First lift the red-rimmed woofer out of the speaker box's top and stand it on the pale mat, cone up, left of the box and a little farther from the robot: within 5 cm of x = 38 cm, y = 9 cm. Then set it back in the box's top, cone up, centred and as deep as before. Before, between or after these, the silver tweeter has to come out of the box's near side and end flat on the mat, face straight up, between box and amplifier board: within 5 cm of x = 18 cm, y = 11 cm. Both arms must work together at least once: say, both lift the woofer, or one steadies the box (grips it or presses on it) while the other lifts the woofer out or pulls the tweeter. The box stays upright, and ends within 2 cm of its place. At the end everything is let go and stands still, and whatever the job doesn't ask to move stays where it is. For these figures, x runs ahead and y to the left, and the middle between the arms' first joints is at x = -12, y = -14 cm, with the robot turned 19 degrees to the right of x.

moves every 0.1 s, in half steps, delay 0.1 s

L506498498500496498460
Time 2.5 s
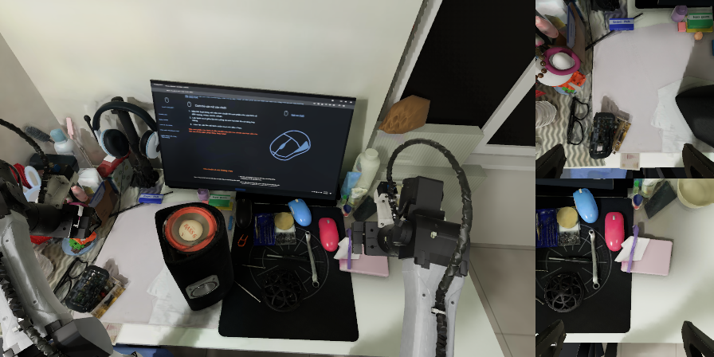C549 R560641334501586551600500497093 L393639342501587550600503493093

L512496497500494494460
L529490489503484488460
L545484484503476482474
L565476475505468474483
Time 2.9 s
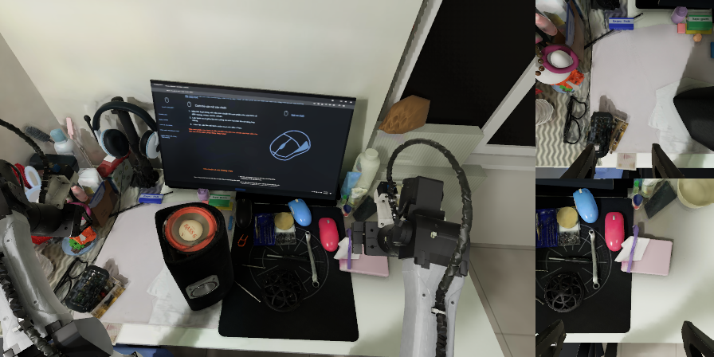C549 R560641334501586551600500497093 L395639341502587549600499498032

L573468472505460470500
L578470466506456464500
L580472466504452460500
L580478466502450458500
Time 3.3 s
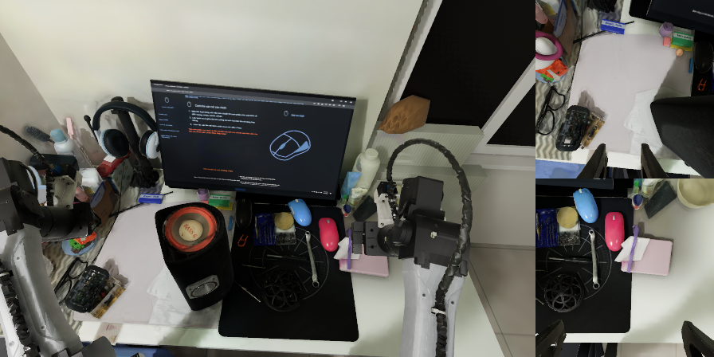C549 R560641334501586551600500497093 L406634338504584554598486515028

L580478468502450456500
L578482466500450456500
L572482465498448456500
L570486467496448458500
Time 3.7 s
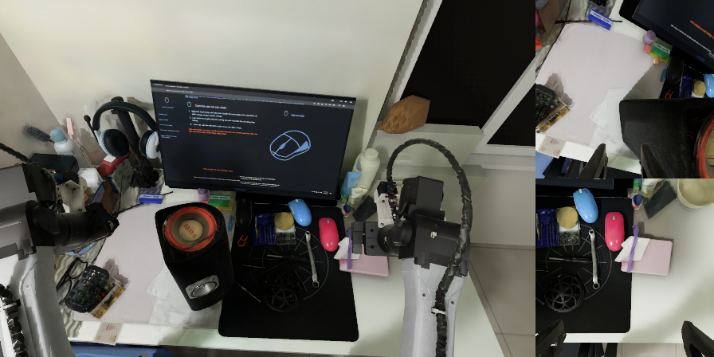C549 R560641334501586551600500497093 L419630334509581557589467532028

L568488467496448458500
L566494467494448458500
L562494467496446458500
L557494471496446458500
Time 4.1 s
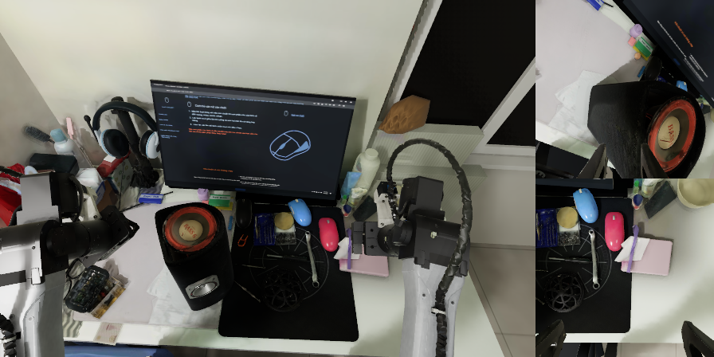C549 R560641334501586551600500497093 L432629329515580558573452548028

L555494475496446458500
L531494487500456468500
L524494491499456470500
L522494493499458474500
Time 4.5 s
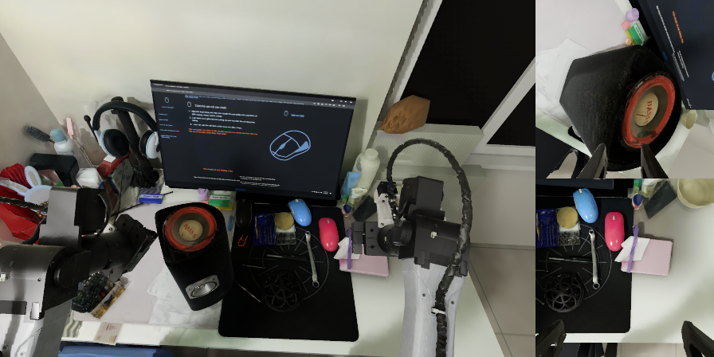C549 R560641334501586551600500497093 L440629325518579559554442561028

L530494491501464474500
L516494495501470482500
L506494498501470484500
L506492500503474486500
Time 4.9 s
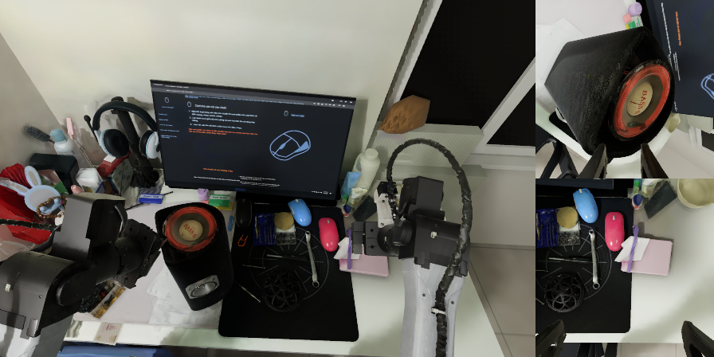C549 R560641334501586551600500497093 L445629323520578560540438567028

L510494498503478486500
L510494496503480488500
L508494496502480490500
L502494500502484492500
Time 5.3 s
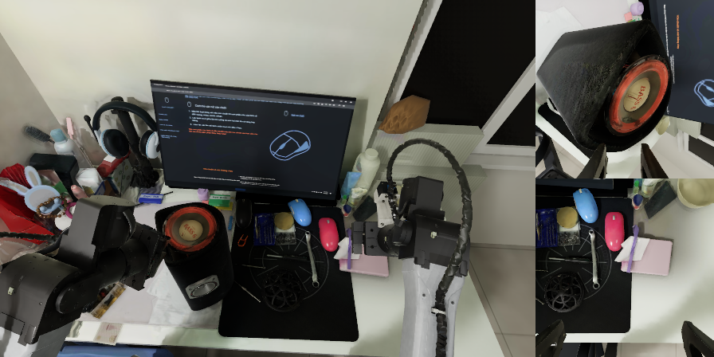C549 R560641334501586551600500497093 L449628322521577561533436570028

L500496500502482492500
L502496498502482492500
L500496498502486494500
L496496502504488496500
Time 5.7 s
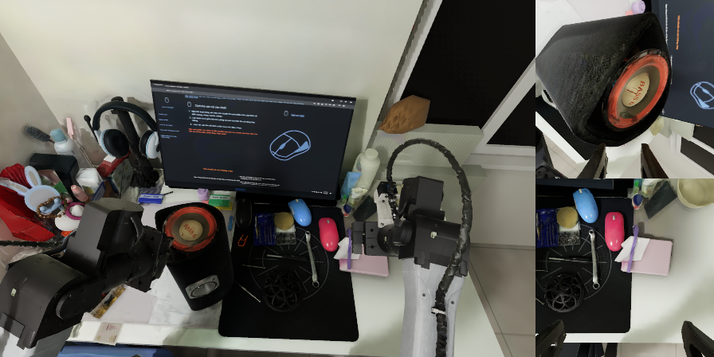C549 R560641334501586551600500497093 L451628321522576561527435571028

L492496504504490498500
L492496502504494500500
L492496502504494500500
L492496502
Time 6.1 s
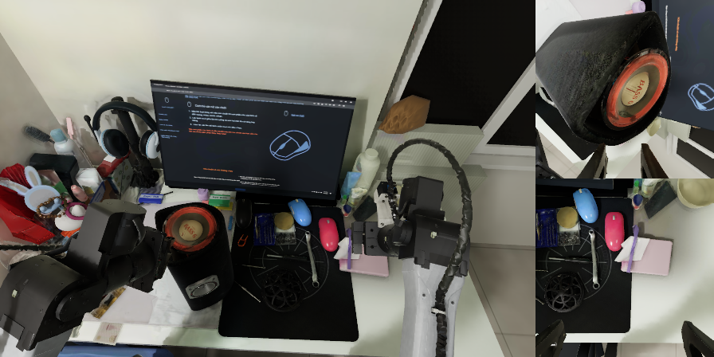C549 R560641334501586551600500497093 L450628321521576562525435572028

L492496502
L492496502
L494496502
L494496502
L494496502
L494498502
L494496502
L494496502
L494496502
L494496502
L494496502
L494496502
L494496502
L494496502
L496498500
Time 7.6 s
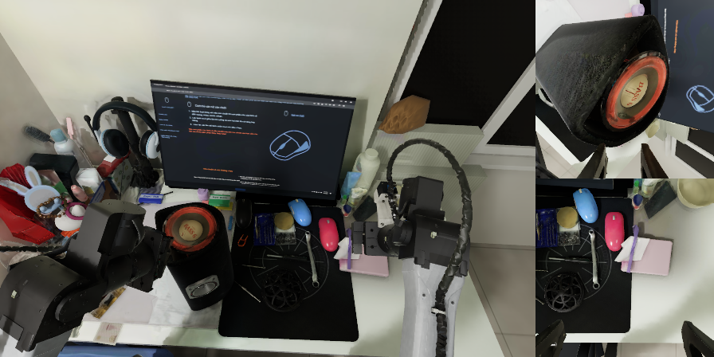C549 R560641334501586551600500497093 L450628321520575563524434571028

hold
hold
hold
hold
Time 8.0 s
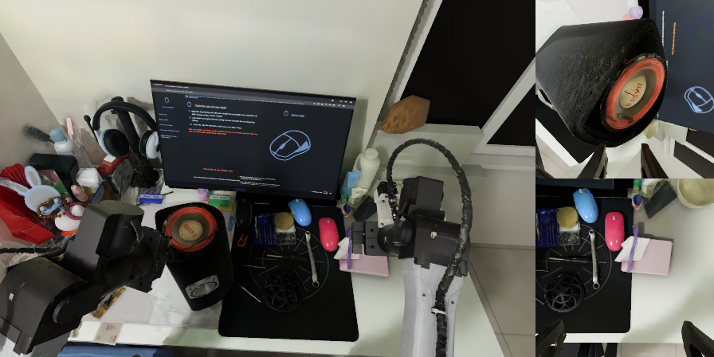C549 R560641334501586551600500497093 L449628321519575564523434571028

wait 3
L502510504
L502522508
L503540516
L505548522
L507540524
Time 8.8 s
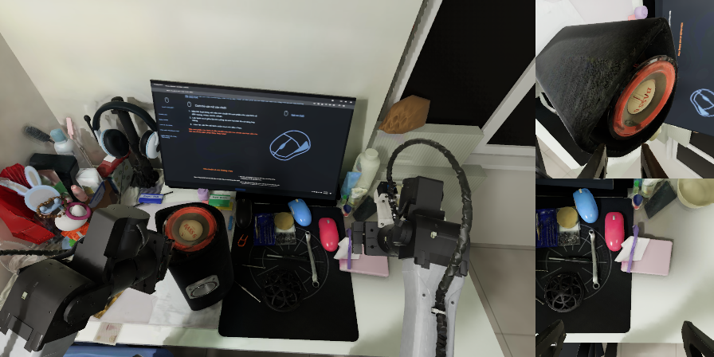C549 R560641334501586551600500497093 L450635322518576562524435572028

L507528524
L509516522506502496500
L509516520
L509512520506504498500
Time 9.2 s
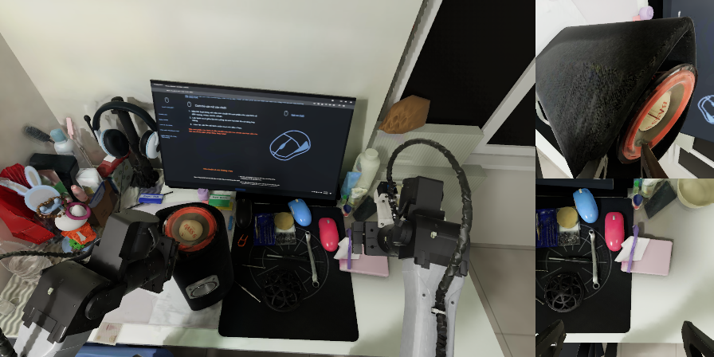C549 R560641334501586551600500497093 L451640325518575563523434572028

L507510522506502498500
L507510520504504498500
L509508520504504498500
L509506514
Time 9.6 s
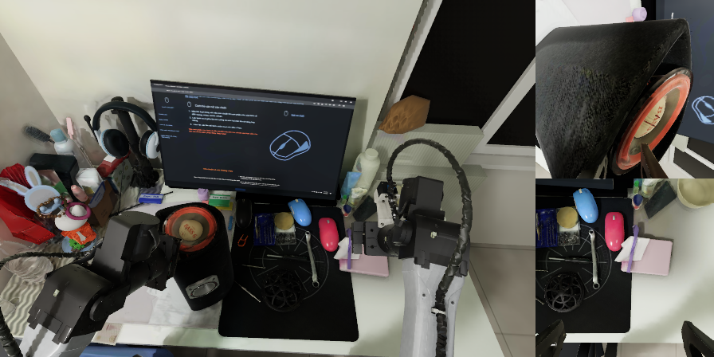C549 R560641334501586551600500497093 L450640328518572567521431569028

L510506508
L508502506502506498500
L510498506504506496500
L510488506512506495500
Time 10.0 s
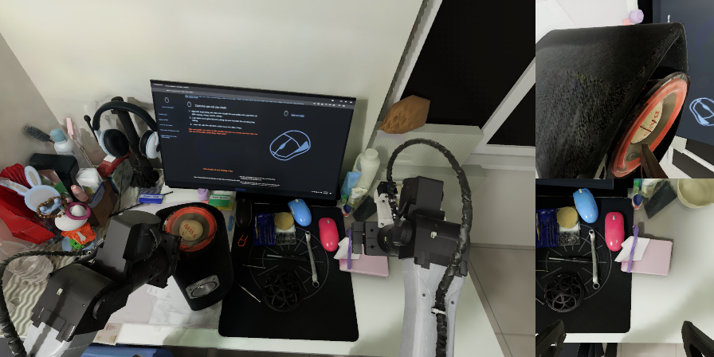C549 R560641334501586551600500497093 L450641329517571568521430568028

L510480508518506493500
L512474511526506491500
L511466513533506490500
L511460513537504488500
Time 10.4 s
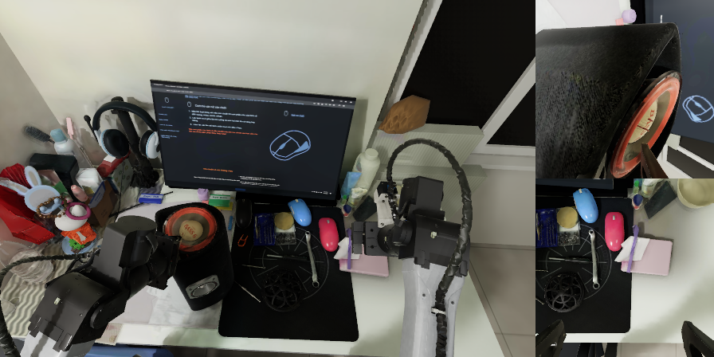C549 R560641334501586551600500497093 L450640329520565573519424562028

L511454515539504488500
L511450517541504488500
L511446517541504488500
L509446518537504490500
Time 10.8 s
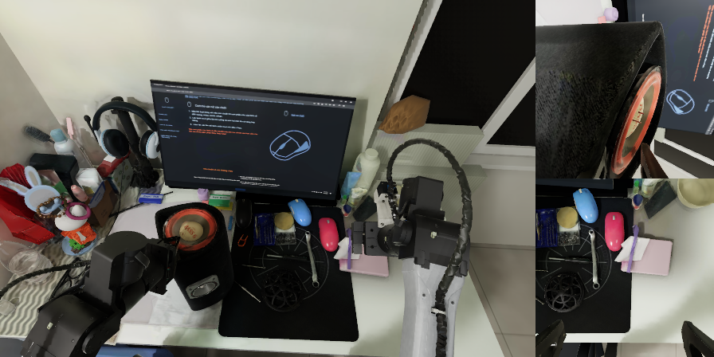C549 R560641334501586551600500497093 L450638328523554581516416552028

L509446518532502492500
L509450518526502493500
L509450518524502495500
L507454518522502495472
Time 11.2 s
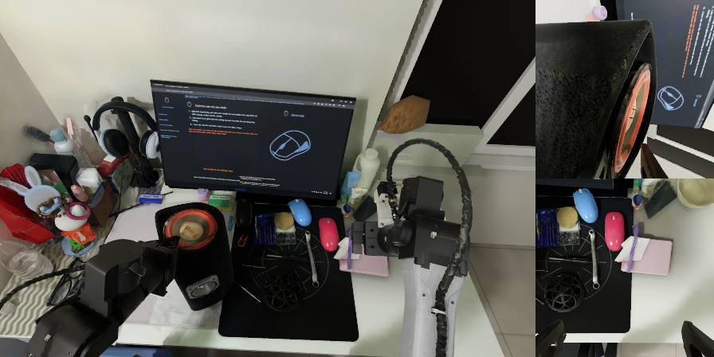C549 R560641334501586551600500497093 L451637328524550583515413547028

L507454518522502495472
L507454518520502495488
L507458518518502495492
L507458518518502495492
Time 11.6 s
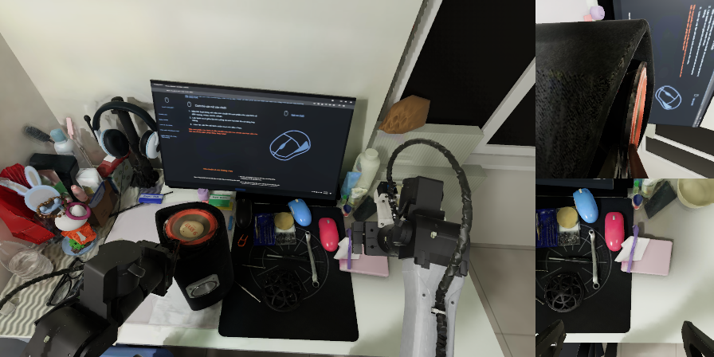C549 R560641334501586551600500497093 L451637328524549584515413546008

L509458518518502495492
L509446518522502493492
L509434518526502493492
L507408518534502492492
L507384516541502490492
L506356508545502488492
L504332500549500486492
L502346498545500486492
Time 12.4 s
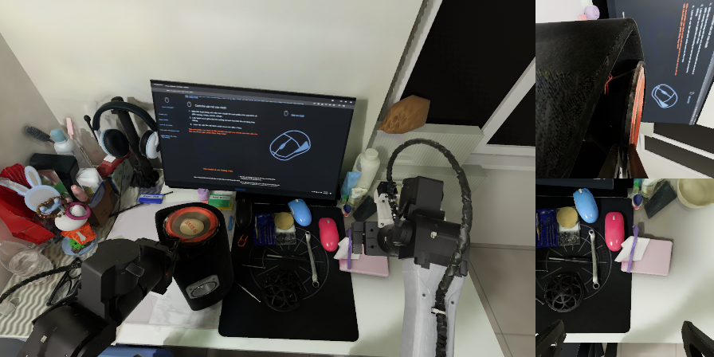C549 R560641334501586551600500497093 L452631328525545586516411543008

L498362494541500486492
L494384494535498488492
L494398496533498488492
L496402496531498487492
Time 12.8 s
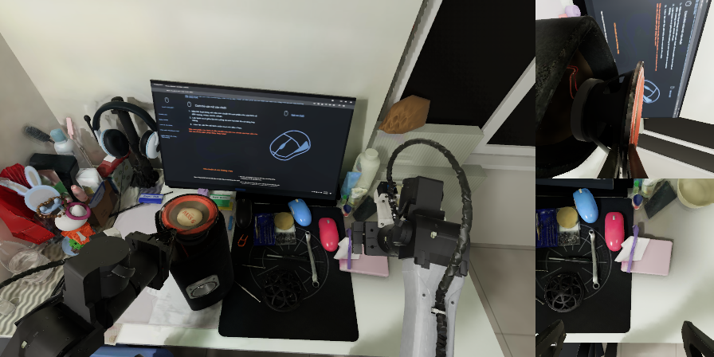C549 R560641334501586551600500497093 L452623326526540588515408537008

L496410500531498487492
L496412502529498487492
L496412502531498485492
L496412502531500485492
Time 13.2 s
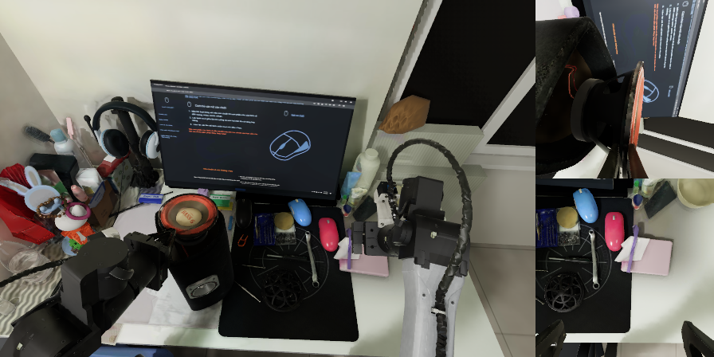C549 R560641334501586551600500497093 L452623326525540588515409537008

L498410502531500485492
L498410502531500485492
L500410502531500485492
L500410502531500485492
L500412502531500485492
L498410502531500485492
L498410502531500485492
L498410502531500485492
L500412502531500485492
L500410502531500485492
L500416502529500485492
L498424504527500487492
L500426504527500487492
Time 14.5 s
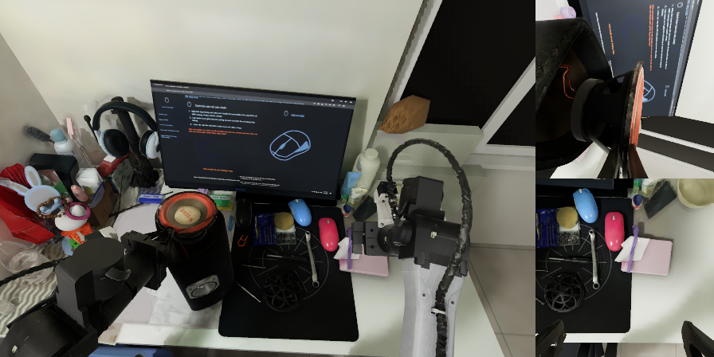C549 R560641334501586551600500497093 L451621326526538589515408536008

L502428504527500487492
L502428504527500487492
L500428504527500487492
L498428504527500487492
L500428504527500487492
L502428504527500487492
L502416504529500487492
L500404502531500485492
L482380509535496486492
L465366516539494486492
L443382527536490492492
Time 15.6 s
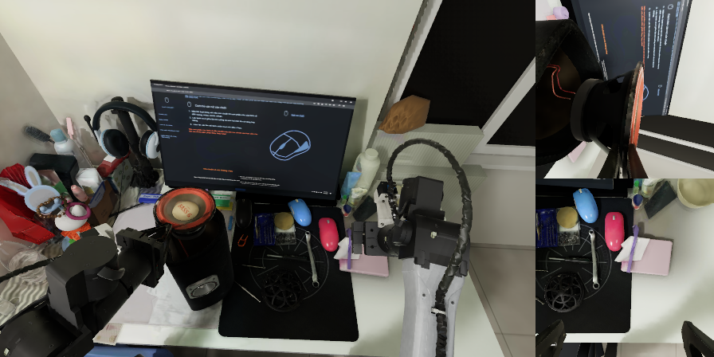C549 R560641334501586551600500497093 L448614327523534591511406532008

L436406533532492500492
L442422535530498505492
L473426527530508505492
L479422527532512508492
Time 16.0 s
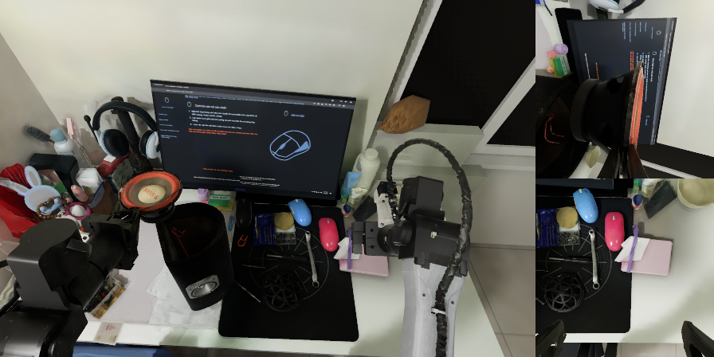C549 R560641334501586551600500497093 L433613332508535594506406534008

L472418531535510512492
L452414538537504514492
L462410530539504516492
L468424533539506516492
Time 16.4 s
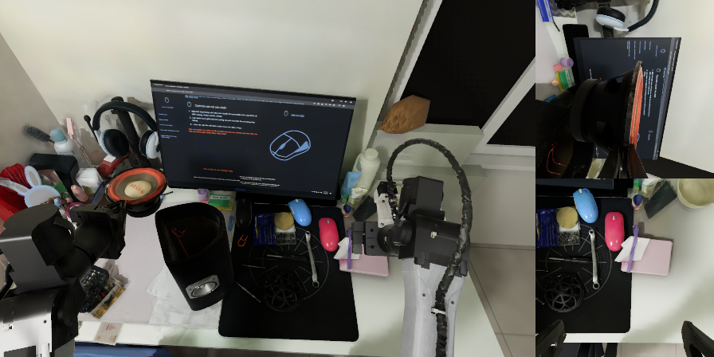C549 R560641334501586551600500497093 L424614337503536593505407536008

L468438537537508518492
L458454544535506518492
L464460538529506515492
L472478541527508515492
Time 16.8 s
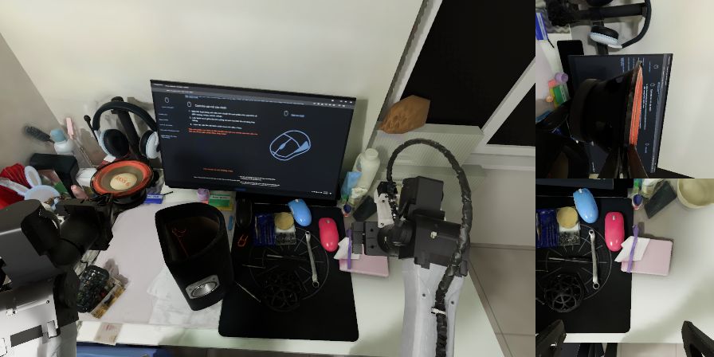C549 R560641334501586551600500497093 L416616342500533594506406533008

L480486539527510515492
L476498541529510515492
L480482533529510515492
L482482533529510515492
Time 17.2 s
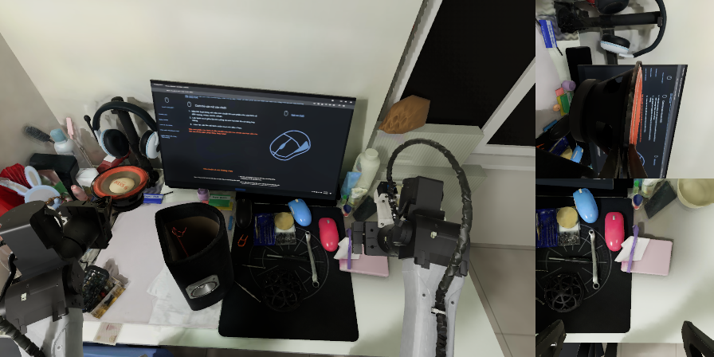C549 R560641334501586551600500497093 L411627346500535594505407535008

L484482535531512518492
L482498539529512515492
L486488533527510515492
L484490535527510515492
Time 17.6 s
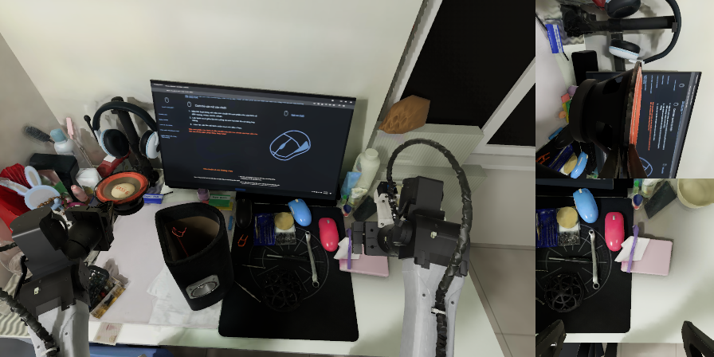C549 R560641334501586551600500497093 L408636350500536593504407536008

L482488535529512515492
L478500539529512515492
L482488533527510515492
L484490535525510515492
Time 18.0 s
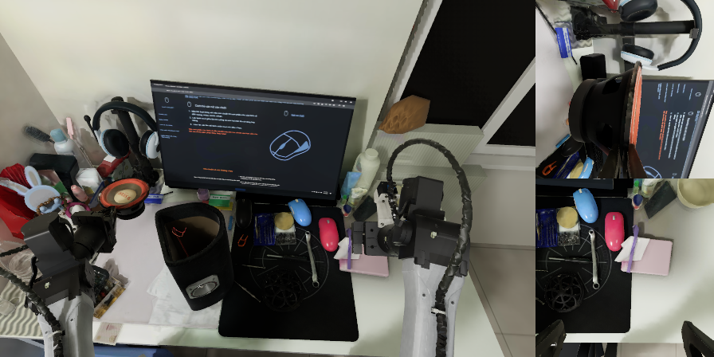C549 R560641334501586551600500497093 L404647354501537593503407537008

L484488537527512517492
L478500543529512517492
L482490535527510515492
L482494535525510515492
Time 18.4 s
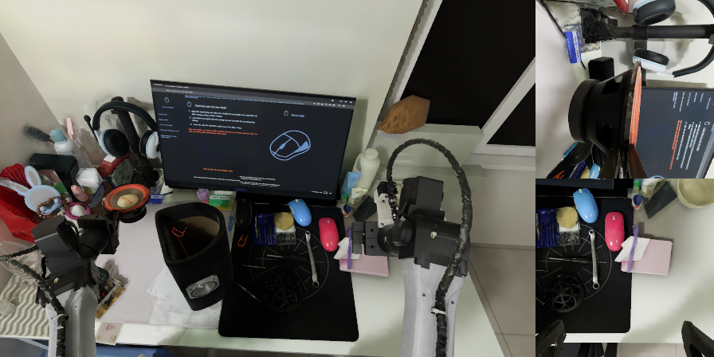C549 R560641334501586551600500497093 L401657358502538592503408538008

L480490537527512517492
L474500543529512517492
L480492535527512515493
L484496531527510515493
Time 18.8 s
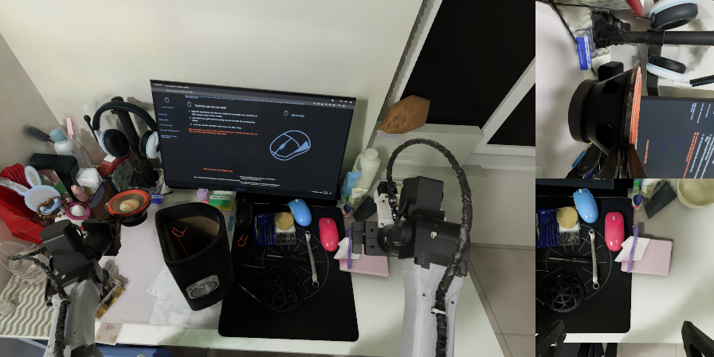C549 R560641334501586551600500497093 L397668361502539592502408539008

L488496531529512517493
L486496533529512517493
L489510529527512515493
L491516526527510515493
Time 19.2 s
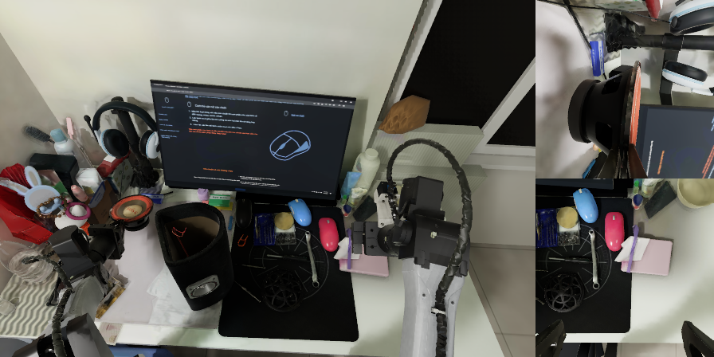C549 R560641334501586551600500497093 L396678364503540592502408540008

L495496522529510517493
L497498520529510517493
L495498522531510518493
L497494522529510517493
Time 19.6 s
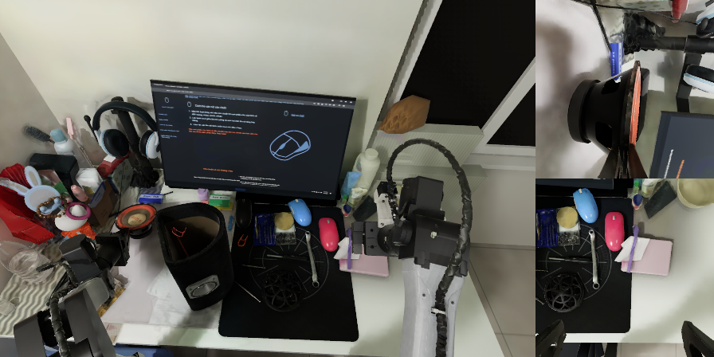C549 R560641334501586551600500497093 L395689364503539592502408539008

L499490518527510515493
L501476514525512515493
L499470516527512515493
L501474514523510513493
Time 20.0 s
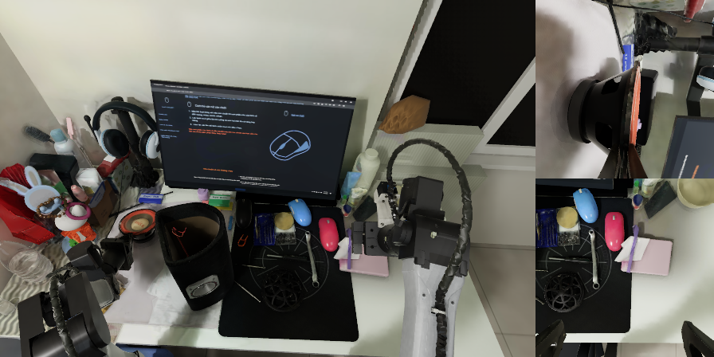C549 R560641334501586551600500497093 L395695365503539592503408539008

L504482510519510511493
L504480508518510509493
L506478506516510509493
L512498495506508502514
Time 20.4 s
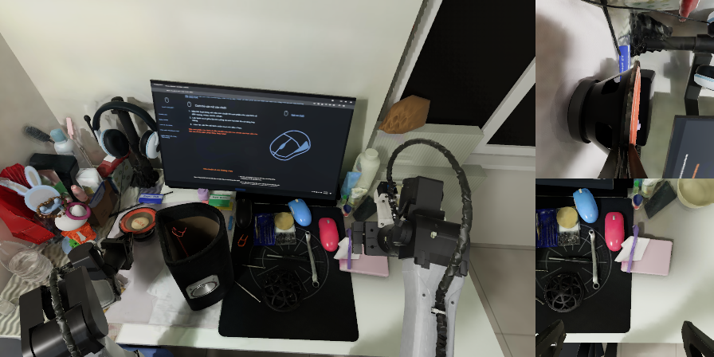C549 R560641334501586551600500497093 L395696366503536593504407536008

L519518481498508496511
L519524477498508496528
L517528475498508496518
L513518483500508498510
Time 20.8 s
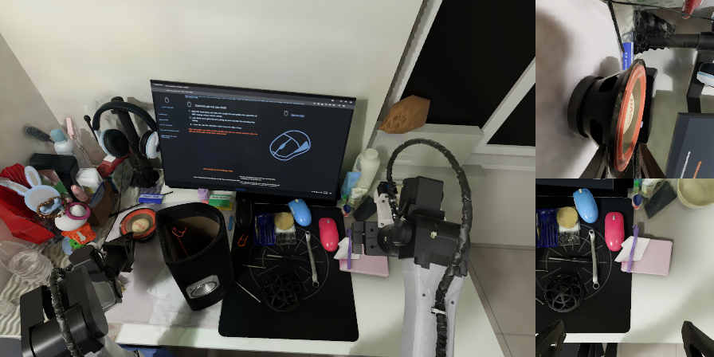C549 R560641334501586551600500497093 L396697364504536593504407536036

L509516486500508498500
L509518478498508498500
L510520466496506498500
L510518456494506498500
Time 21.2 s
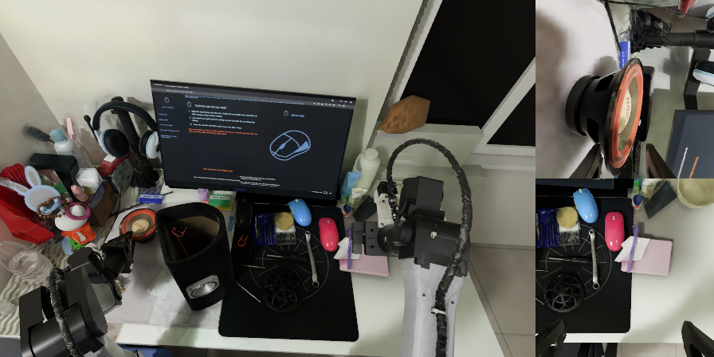C549 R560641334501586551600500497093 L395697362505535594504406535036

L512512455496506498500
L510502460498506498500
L514508465498508498500
L516514467496508496500
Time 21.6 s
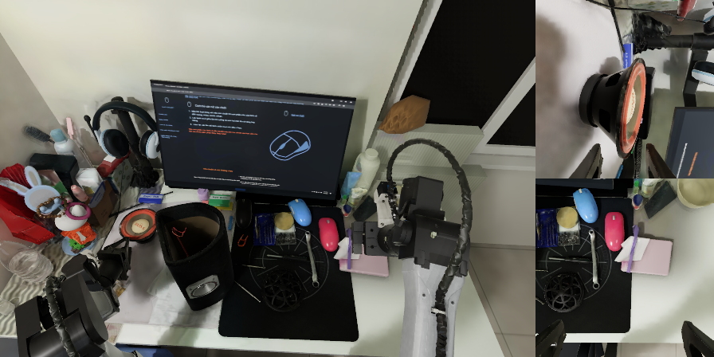C549 R560641334501586551600500497093 L394696358504534594505406534036

L518514467496506496500
L518510469496506496500
L515506471496506496500
L513508475496506496500
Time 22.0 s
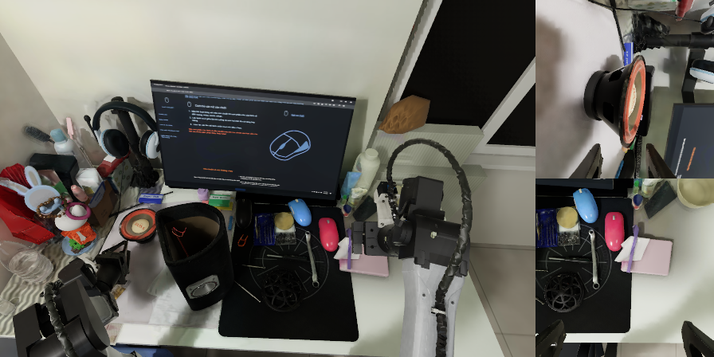C549 R560641334501586551600500497093 L394695355504533594505406533036

L515514479494506496500
L517520481494506494500
L517520483494506494500
L517518485494506494500
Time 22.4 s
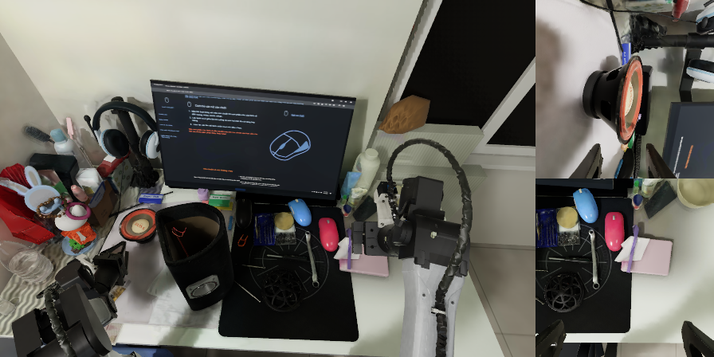C549 R560641334501586551600500497093 L394695354504533594505406533036

L515516487494506496500
L515516487494506496500
L515516487496506496500
L515514487496506496500
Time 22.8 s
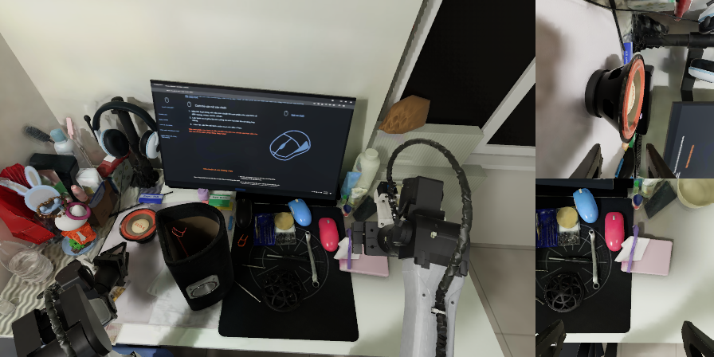C549 R560641334501586551600500497093 L395695354504534594505406534036

L515514487496506496500
L515514487496506496500
L515514487496506496500
L513514487496506496500
L513514487496504496500
L513514489496504496500
L515514489496504496500
L513514489496504496500
L513514489496504496500
L513514489496504496500
L513514489496504496500
L515514489496504496500
L513512489496504496500
L508508492
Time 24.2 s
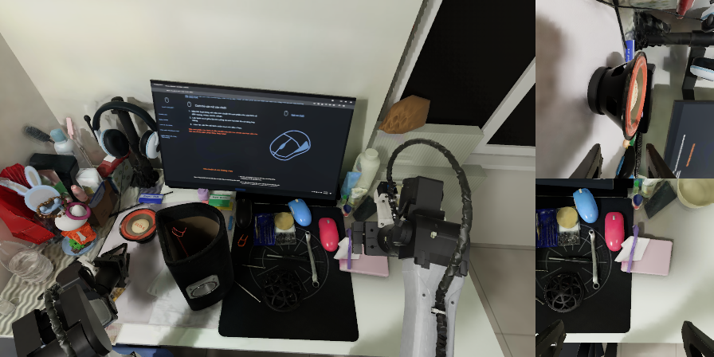C549 R560641334501586551600500497093 L396696353505535594504406534036

L506506494
L506506494
L504504494
L504504494
L504504494
L504504496
L504504496
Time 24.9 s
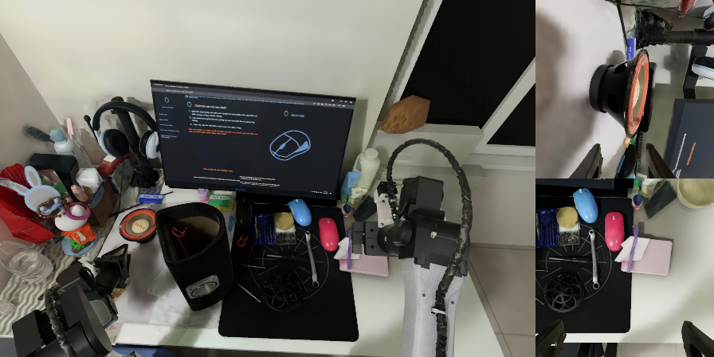C549 R560641334501586551600500497093 L396696353506535594504406535036

L504504496
L504504496
L504504496
L504504496
L504504496
L504504496
L504502496
L502502498
